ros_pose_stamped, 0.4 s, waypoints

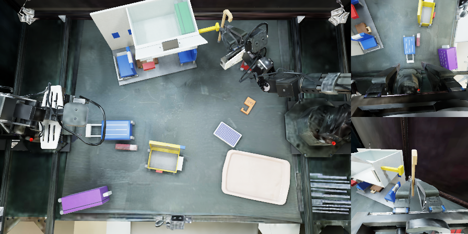R 280 -135 175, 82 57 -8, 57 -82 0, 7. L -17 279 205, 1 -30 -95, -100 -1 0, 62. Camera -112 0 867, 17 1 -99, 1 -100 -1
right_pose: {position: {x: 0.2797, y: -0.1355, z: 0.1750}, orientation: {x: -0.703, y: -0.218, z: -0.646, w: 0.203}}
right_gripper: {position: 0.0069}
left_pose: {position: {x: -0.0167, y: 0.2785, z: 0.2050}, orientation: {x: 0.703, y: -0.695, z: 0.109, w: 0.106}}
left_gripper: {position: 0.0625}

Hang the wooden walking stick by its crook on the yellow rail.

right_pose: {position: {x: 0.2699, y: -0.1142, z: 0.1799}, orientation: {x: -0.699, y: -0.200, z: -0.661, w: 0.184}}
right_gripper: {position: 0.0000}
left_pose: {position: {x: -0.0167, y: 0.2787, z: 0.2049}, orientation: {x: 0.703, y: -0.695, z: 0.110, w: 0.106}}
